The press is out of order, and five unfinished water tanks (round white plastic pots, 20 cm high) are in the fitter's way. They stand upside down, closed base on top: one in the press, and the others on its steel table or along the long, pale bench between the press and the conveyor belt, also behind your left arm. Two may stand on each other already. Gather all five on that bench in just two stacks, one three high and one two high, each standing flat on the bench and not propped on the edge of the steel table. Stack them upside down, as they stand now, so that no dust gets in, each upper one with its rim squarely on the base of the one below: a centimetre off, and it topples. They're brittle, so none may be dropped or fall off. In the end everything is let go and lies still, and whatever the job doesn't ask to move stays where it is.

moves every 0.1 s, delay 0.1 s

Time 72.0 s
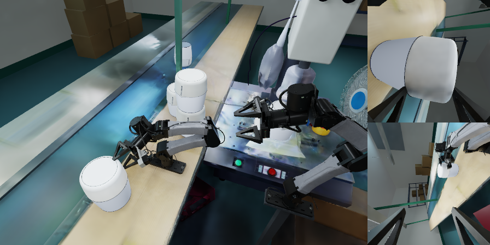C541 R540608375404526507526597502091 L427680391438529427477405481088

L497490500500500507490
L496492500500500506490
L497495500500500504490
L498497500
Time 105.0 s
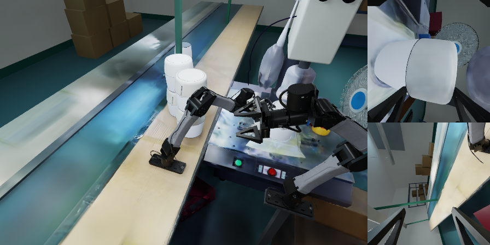C541 R540607375404526508526597502091 L625682484597525497525403500089

L501502498500501499490
L501502498500501499490
L501501498500501499482
L501501498500500499482
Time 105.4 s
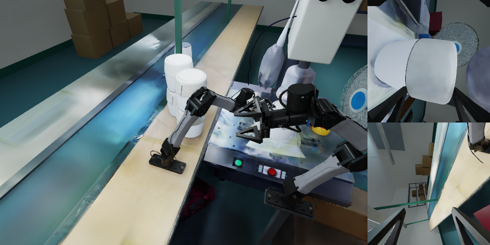C541 R540607375404526508526597502091 L625681484597525497525403500088

L502493498502501497482
L502484499503501494490
L502484498503501494490
L502484498503501494490
L502484498503501494490
L502484499503501494490
L502484499503501494490
L502483498503501494490
L502480498503501495490
L501476498502501496490
L501473498502501497490
L500470498501501498490
L499466498
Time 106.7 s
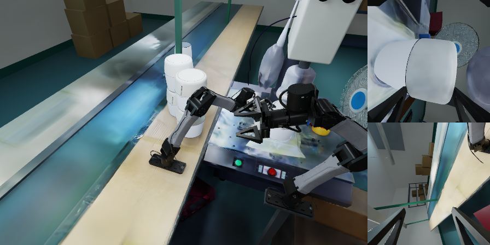C541 R540607375404526508526597502091 L625681484596526497526403500088

L498462498501501497490
L498463498502501496490
L497464499502501496490
L496465499502502495490
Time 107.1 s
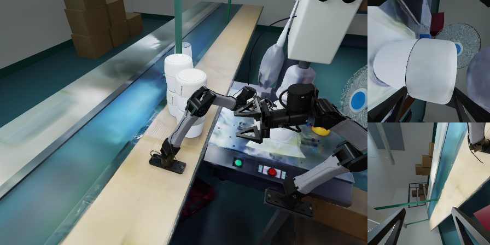C541 R540607375404526508526597502091 L626680483596528498528404501088

L496465499502502495490
L496465499502502495490
L496465499502502495490
L496466499502502495490
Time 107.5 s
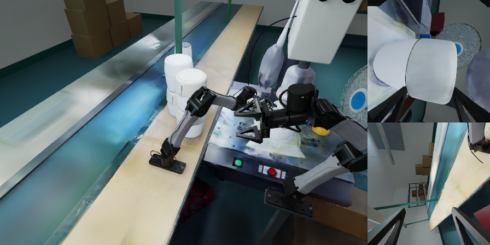C541 R540607375404526508526597502091 L626680483596529498529404501088

L495466499502502495490
L495466499502502495490
L495466499502502495490
L495466499502502495490
L495467499501502494490
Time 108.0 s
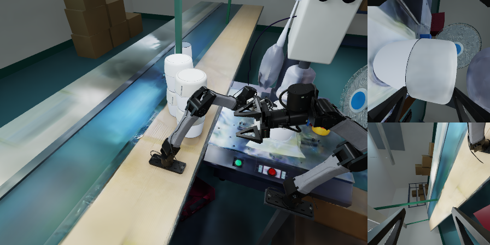C541 R540607375404526508526597502091 L626680483596529498529404501088

L495467499501502494490
L495467498501502494490
L496467497502502495490
L497468496502502495490
L497469496502502494490
L499471498502502493490
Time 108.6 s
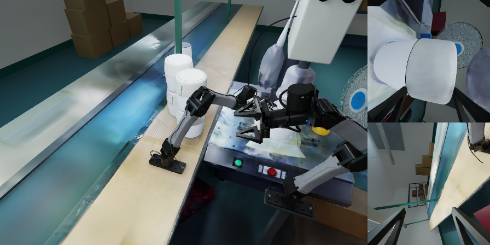C541 R540607375404526508526597502091 L625679483595531497531405502088

L500472497503502492490
L501473497503502492490
L501474497503502493490
L502479498503502493490
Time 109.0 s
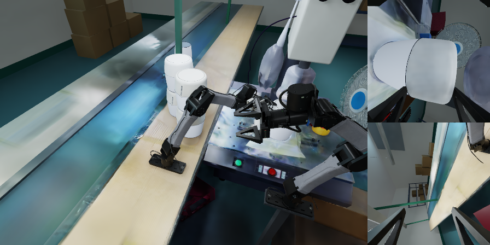C541 R540607375404526508526597502091 L624676483595530496530405502088

L503488501503500495490
L504496506503498497490
L504500507503497498490
L504501507503497498490
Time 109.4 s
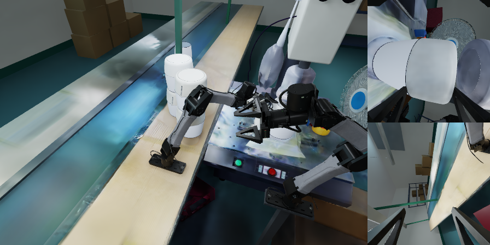C541 R540607375404526508526597502091 L624672481596526493526404501088

L504501507503497498490
L503503507502497499490
L502506506501497501490
L502508505
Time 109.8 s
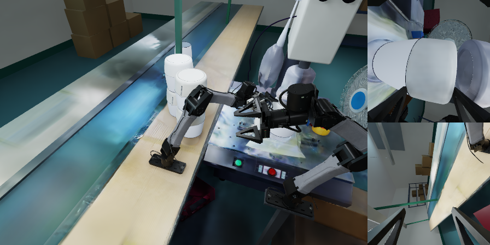C541 R540607375404526508526597502091 L625670482597523495523403499088

L501508503
L501508502
L501508501
L501508500
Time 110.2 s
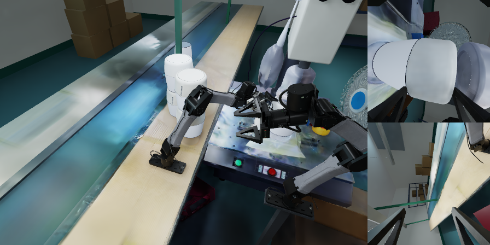C541 R540607375404526508526597502091 L625670482597523497523403499088

L501508500
L501509500
L500510500
L500510500
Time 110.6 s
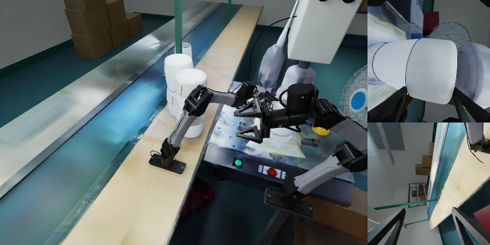C541 R540607375404526508526597502091 L625670483597523497523403499088

L500508500
L499505499
L499503499
L499502499
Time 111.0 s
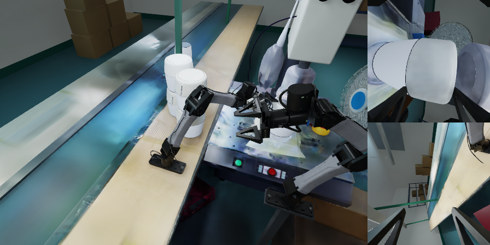C541 R540607375404526508526597502091 L625671483597524496524403499088

L499502499
hold
hold
hold
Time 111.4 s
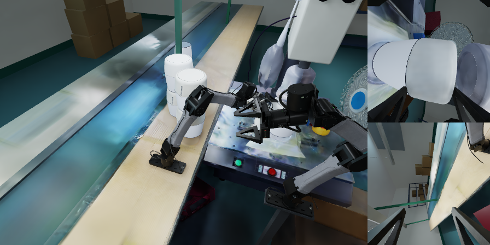C541 R540607375404526508526597502091 L625672483597525496525403499088

L496499496500500499490
L492497492
L486497487
L480494483
L476482479502499496490
L475478475502500496490
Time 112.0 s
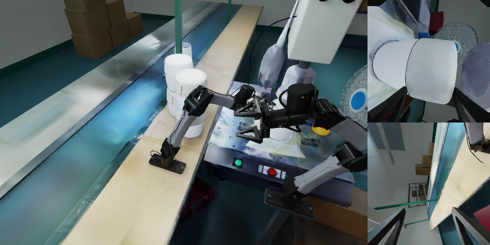C541 R540607375404526508526597502091 L622677481596528497528404502088

L476478473502500495490
L476479473502501495490
L475479474502500495490
L474479474502500495490
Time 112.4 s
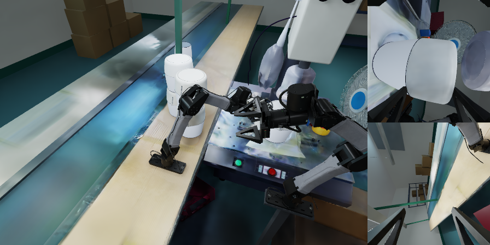C541 R540607375404526508526597502091 L615676475596528497528404501088

L474479475501500495490
L473480476501500495490
L473480477501499496490
L472480478501498496490
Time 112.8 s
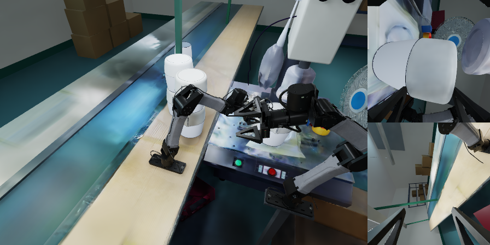C541 R540607375404526508526597502091 L608675469596529497529404501088

L471479478500497496490
L469480478500497496490
L468479479500495497490
L467478480499494497490
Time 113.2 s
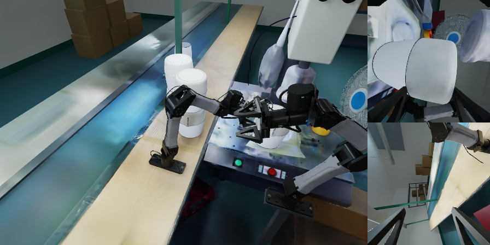C541 R540607375404526508526597502091 L600673462596530498530404500088

L467478482498493498490
L467480484498491498490
L469481487497490499490
L471482490497488500490
